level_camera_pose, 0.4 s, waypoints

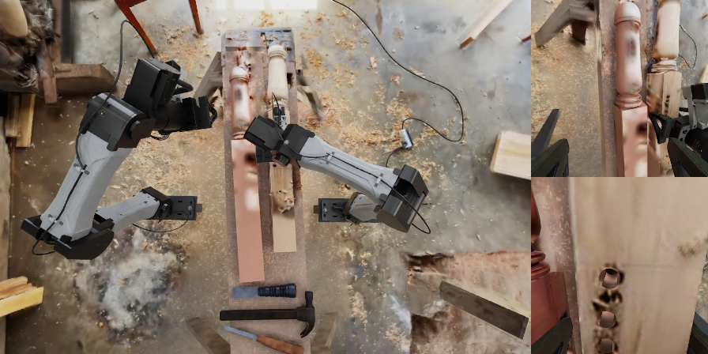R 60 806 174, -1 98 21, 100 0 6, 88. L -148 651 220, 36 89 29, 92 -39 3, 91. Camera 860, 3 99 11, 100 -3 0
R515701294499598521600500506088 L463663305536589529592461503091

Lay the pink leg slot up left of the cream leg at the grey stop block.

R515701293500598521600499505089 L463663305536589529592461503090
